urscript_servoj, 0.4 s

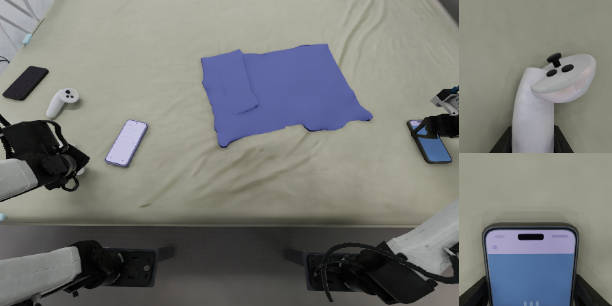R joints -45 145 126 -61 -10 -46, 394 -642 14, 25 1 -97, 4 -100 0, 77. L joints 27 86 29 2 -20 -25, 258 486 20, 32 55 -77, 86 -52 -1, 35. Camera 72 7 531, 42 0 -91, 2 -100 0
servoj([-0.7851, 2.5242, 2.1962, -1.0666, -0.1800, -0.8099]) # right
rq_move(46) # right
servoj([0.4737, 1.5054, 0.5133, 0.0275, -0.3431, -0.4412]) # left
rq_move(160) # left

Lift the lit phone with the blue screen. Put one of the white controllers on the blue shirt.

servoj([-0.7858, 2.4684, 2.2127, -1.1062, -0.1859, -0.8124]) # right
rq_move(147) # right
servoj([0.4489, 1.3639, 0.6865, -0.2935, -0.3380, -0.4357]) # left
rq_move(241) # left
